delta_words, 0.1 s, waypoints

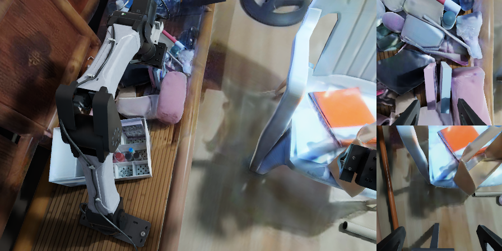R 356 501 125, 14 89 43, 94 2 -33, 92. L -110 666 506, 9 94 32, 97 -1 -25, 51. Camera 803, 0 92 39, 100 0 0

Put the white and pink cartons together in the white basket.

R right 0 L up 1 away 5 tipaway 1 ccw 1 open 1
